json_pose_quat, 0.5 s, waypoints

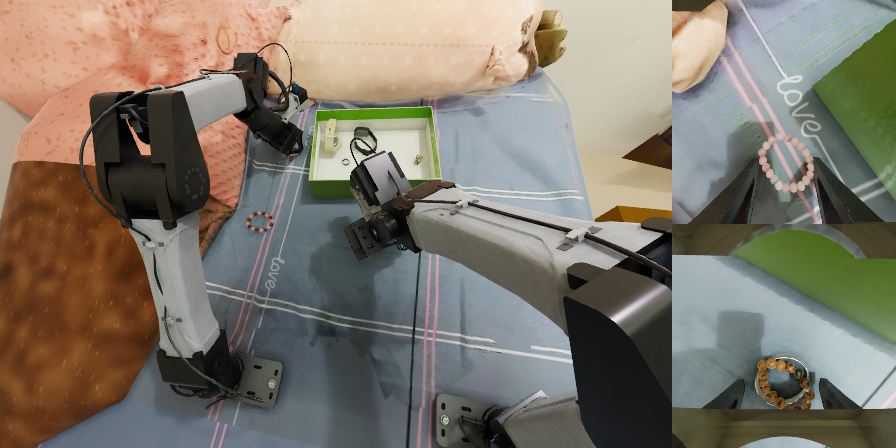R 301 1 24, 27 21 -94, 58 -82 -2, 81. L 527 237 15, 33 -20 -92, -49 -87 1, 56. Camera 64 -5 565, 41 15 -90, 17 -98 -8
{"right": {"position": [0.301, 0.001, 0.024], "rotation": [0.061, -0.939, -0.296, -0.163], "gripper": 0.081}, "left": {"position": [0.527, 0.237, 0.015], "rotation": [0.055, 0.948, -0.250, 0.190], "gripper": 0.056}}

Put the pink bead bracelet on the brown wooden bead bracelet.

{"right": {"position": [0.302, 0.002, 0.030], "rotation": [0.066, -0.937, -0.300, -0.165], "gripper": 0.082}, "left": {"position": [0.523, 0.237, 0.019], "rotation": [0.056, 0.948, -0.250, 0.189], "gripper": 0.049}}
